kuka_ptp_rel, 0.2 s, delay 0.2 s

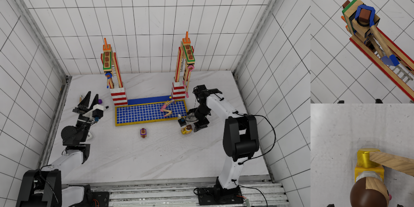R joints 8 109 82 -66 -13 -103, 330 -218 62, -10 21 -97, 93 37 -1, 61. L joints -2 74 23 73 13 44, 368 246 303, 89 -28 36, 7 -70 -71, 28. Camera -99 -2 933, 55 -2 -83, -4 -100 0

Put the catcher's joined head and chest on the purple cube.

R: PTP_REL {A1 0.37, A2 0.22, A3 -1.13, A4 1.67, A5 0.04, A6 0.49}
R: GRIP(60.1)
L: GRIP(28.7)
